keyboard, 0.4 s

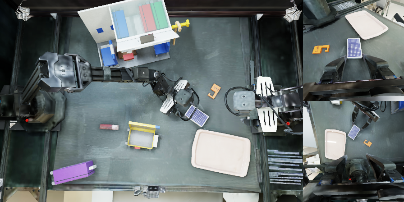R 280 662 88, -30 95 1, 1 -1 100, 63. L 141 850 108, 67 56 -48, -58 -1 -81, 51. Camera 867, -1 99 17, 100 1 0

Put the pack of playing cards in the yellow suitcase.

L> r26 q1 x11
